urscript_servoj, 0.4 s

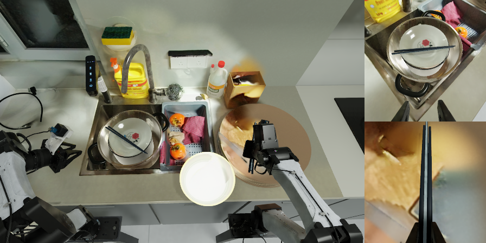R joints 5 60 39 -38 11 18, 265 -320 304, 52 -15 -84, -28 -96 0, 16. L joints 42 70 59 -73 48 81, 232 350 385, 54 -50 -67, -67 -74 1, 35. Camera -89 -13 1059, 54 -2 -84, -2 -100 1
servoj([0.0849, 1.0558, 0.6863, -0.6657, 0.2005, 0.3159]) # right
rq_move(212) # right
servoj([0.7328, 1.2158, 1.0265, -1.2785, 0.8312, 1.4174]) # left
rq_move(159) # left

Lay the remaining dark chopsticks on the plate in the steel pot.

servoj([0.0842, 1.0262, 0.7533, -0.7603, 0.2165, 0.3268]) # right
rq_move(255) # right
